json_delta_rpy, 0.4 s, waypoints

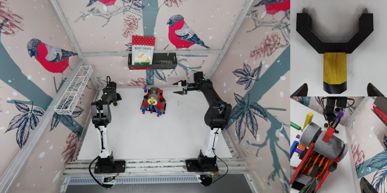R 482 -168 263, 20 93 -30, 86 -3 50, 59. L 528 352 63, 32 17 -93, 48 -88 1, 79. Camera -124 54 897, 64 1 -77, -1 -100 -2

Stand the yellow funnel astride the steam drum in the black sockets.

{"right": {"position": {"x": -3.8, "y": -1.0, "z": -18.4}, "rotation": {"roll": 1.1, "pitch": 4.3, "yaw": 0.1}, "grip": 0.64}, "left": {"position": {"x": 4.8, "y": 6.3, "z": 4.6}, "rotation": {"roll": 0.4, "pitch": -1.1, "yaw": 0.5}, "grip": 0.86}}
